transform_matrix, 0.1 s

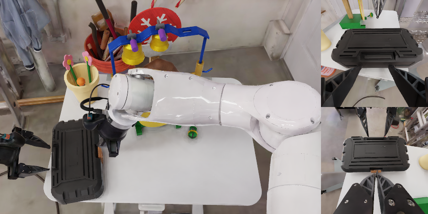R 389 128 102, -4 41 -91, 99 14 2, 0. L 370 294 49, 12 -70 -70, -99 -17 0, 72. Camera 7 -15 868, 56 -3 -83, -1 -100 3
right matrix: -0.140 0.989 -0.038 0.389 0.902 0.143 0.407 0.128 0.408 0.023 -0.913 0.102; gripper: 0.000
left matrix: 0.119 -0.985 0.122 0.370 -0.695 -0.170 -0.699 0.294 0.709 -0.002 -0.705 0.049; gripper: 0.072

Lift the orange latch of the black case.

right matrix: -0.160 0.986 -0.055 0.390 0.909 0.169 0.381 0.132 0.385 0.011 -0.923 0.098
left matrix: 0.118 -0.985 0.124 0.372 -0.694 -0.171 -0.700 0.293 0.711 -0.004 -0.703 0.049; gripper: 0.073
